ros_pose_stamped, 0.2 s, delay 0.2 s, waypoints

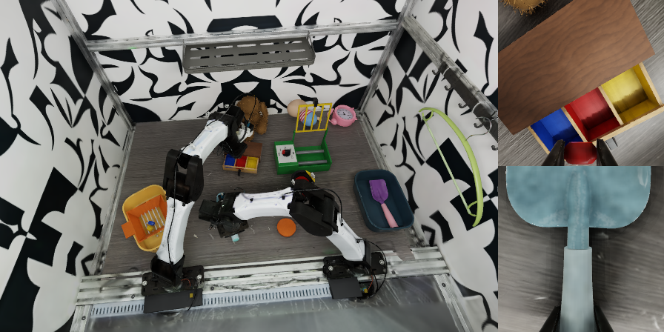R 162 103 16, 14 4 -99, 28 -96 0, 23. L 453 68 86, 17 -16 -97, -70 -72 -1, 23. Camera -181 50 940, 56 -3 -83, -8 -100 -2
right_pose: {position: {x: 0.1616, y: 0.1033, z: 0.0159}, orientation: {x: -0.987, y: -0.142, z: -0.072, w: 0.009}}
right_gripper: {position: 0.0233}
left_pose: {position: {x: 0.4531, y: 0.0681, z: 0.0863}, orientation: {x: 0.919, y: -0.375, z: 0.110, w: 0.042}}
left_gripper: {position: 0.0232}

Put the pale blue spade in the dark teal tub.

right_pose: {position: {x: 0.1611, y: 0.1031, z: 0.0170}, orientation: {x: -0.988, y: -0.138, z: -0.067, w: 0.008}}
right_gripper: {position: 0.0000}
left_pose: {position: {x: 0.4523, y: 0.0576, z: 0.0620}, orientation: {x: 0.925, y: -0.361, z: 0.110, w: 0.045}}
left_gripper: {position: 0.0190}
